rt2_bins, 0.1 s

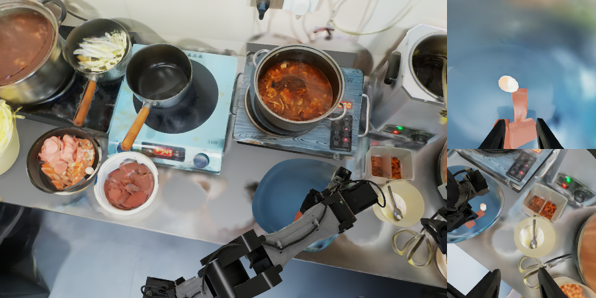R 267 -286 254, 47 31 -83, 55 -83 0, 44. L 285 -85 67, 24 -8 -97, -34 -94 -1, 35. Camera 89 139 1018, 32 5 -95, 17 -99 0

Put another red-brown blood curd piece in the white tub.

0 128 128 128 128 128 128 133 128 128 122 128 128 128 159
